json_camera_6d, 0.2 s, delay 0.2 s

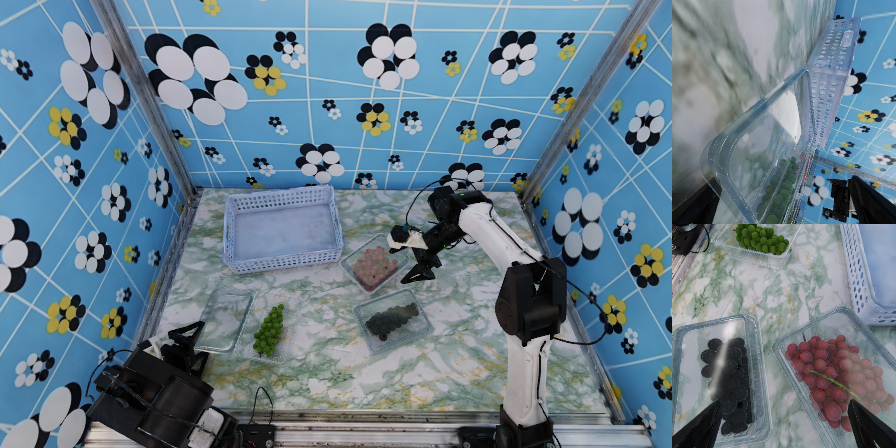R 161 103 888, -69 58 43, -19 -72 67, 94. L -325 281 850, 34 -43 84, 5 -88 -47, 89. Camera 900, 1 -62 -79
{"right": {"position": [0.161, 0.103, 0.888], "rotation": [-0.698, -0.383, -0.605, -0.187, -0.718, 0.670], "gripper": 0.094}, "left": {"position": [-0.325, 0.281, 0.850], "rotation": [-0.939, -0.203, 0.278, 0.050, -0.879, -0.473], "gripper": 0.089}}

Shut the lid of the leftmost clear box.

{"right": {"position": [0.161, 0.103, 0.888], "rotation": [-0.698, -0.383, -0.605, -0.187, -0.718, 0.671], "gripper": 0.095}, "left": {"position": [-0.325, 0.265, 0.826], "rotation": [-0.908, -0.362, 0.210, 0.210, -0.828, -0.519], "gripper": 0.090}}
